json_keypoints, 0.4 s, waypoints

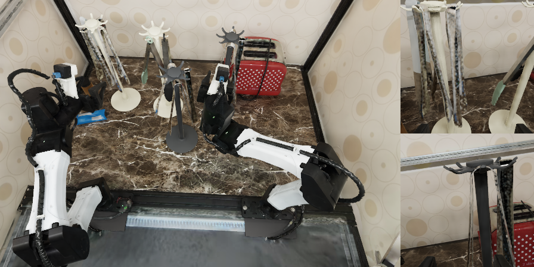R 341 -86 332, 99 -11 4, -10 -99 -13, 50. L 301 310 322, 96 -25 -14, -25 -97 1, 73. Camera -158 -40 862, 48 0 -88, 4 -100 2
{"right": {"points": [221.4, -72.9, 327.7, 344.2, -51.5, 336.6, 337.1, -120.2, 327.8]}, "left": {"points": [186.3, 340.3, 339.0, 289.6, 265.6, 322.3, 312.8, 355.3, 321.7]}}

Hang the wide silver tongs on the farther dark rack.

{"right": {"points": [217.6, -76.0, 330.5, 340.6, -55.1, 338.6, 333.0, -124.1, 330.6]}, "left": {"points": [186.2, 340.1, 339.1, 289.6, 265.5, 322.4, 312.8, 354.8, 321.9]}}
